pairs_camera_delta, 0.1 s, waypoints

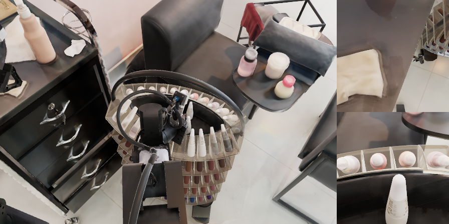R 40 12 876, 48 -39 79, 85 44 -29, 13. L -396 -82 678, 15 12 98, 95 28 -17, 92. Camera 1522, 0 -54 -84

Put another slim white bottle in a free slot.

R: position x=-11 y=-15 z=-32 rotation rx=+5.3 ry=-2.3 rz=+0.2 grip=-5 | L: position x=+0 y=+0 z=+0
